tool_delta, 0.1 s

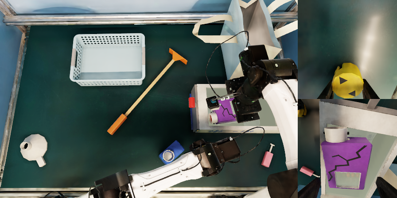R 283 698 190, 0 100 -5, -17 5 98, 91. L 183 824 17, 17 99 1, 15 -1 -99, 43. Camera 853, -1 96 29, 100 1 0

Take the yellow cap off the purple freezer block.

R499499500500500500501 L495502508499497500457
